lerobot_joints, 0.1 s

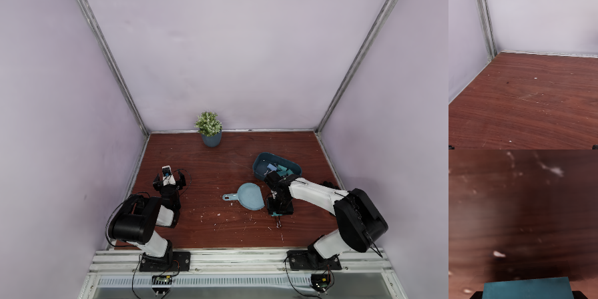R joints 32 88 48 -53 -1 32, 190 -184 26, -6 -1 -100, -3 -100 1, 51. L joints -7 90 10 73 -26 2, 354 333 119, 94 32 -12, 31 -95 -9, 87. Camera -122 53 874, 64 1 -77, -1 -100 -1
{"right_j1.pos": 32.1, "right_j2.pos": 87.7, "right_j3.pos": 48.2, "right_j4.pos": -53.1, "right_j5.pos": -1.1, "right_j6.pos": 32.2, "right_grip.pos": 59, "left_j1.pos": -7.0, "left_j2.pos": 90.3, "left_j3.pos": 10.3, "left_j4.pos": 72.9, "left_j5.pos": -26.1, "left_j6.pos": 1.7, "left_grip.pos": 100}

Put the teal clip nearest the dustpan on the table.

{"right_j1.pos": 31.6, "right_j2.pos": 88.2, "right_j3.pos": 47.4, "right_j4.pos": -52.2, "right_j5.pos": -1.7, "right_j6.pos": 31.6, "right_grip.pos": 53, "left_j1.pos": -7.0, "left_j2.pos": 90.3, "left_j3.pos": 10.3, "left_j4.pos": 72.9, "left_j5.pos": -26.1, "left_j6.pos": 1.7, "left_grip.pos": 100}
